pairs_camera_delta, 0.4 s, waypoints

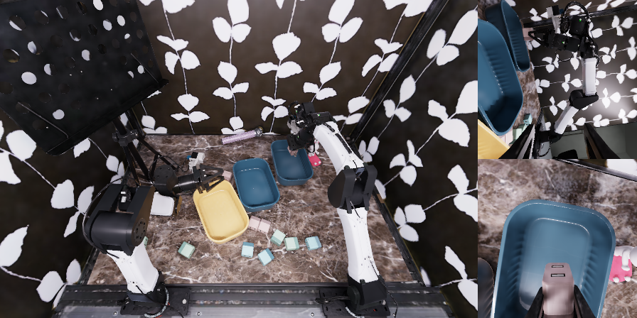R 246 -53 908, -9 30 95, 97 -19 16, 28. L -66 58 721, 96 -22 15, 2 -51 -86, 54. Camera 789, 1 -64 -77

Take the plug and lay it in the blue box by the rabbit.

R: position x=+0 y=+12 z=+7 rotation rx=-2.8 ry=+0.1 rz=-0.4 grip=-28 | L: grip=+1
